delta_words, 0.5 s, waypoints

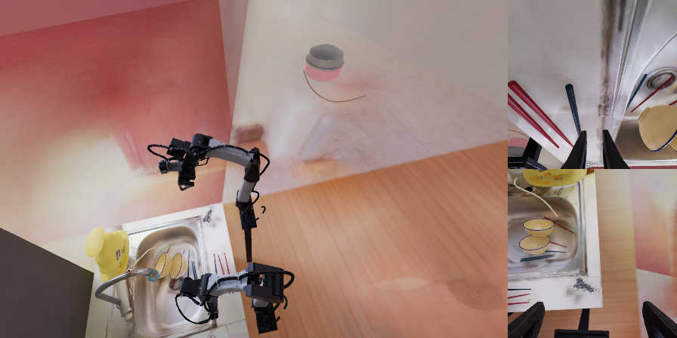R -322 869 608, -46 88 -9, -19 0 98, 93. L -185 1144 228, -8 95 29, -97 -1 -23, 16. Camera 1334, 0 79 61, 100 0 0

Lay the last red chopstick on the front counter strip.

R right 0 open 1 L left 117 near 5 tipaway 8 cw 11 tipleft 2 open 16
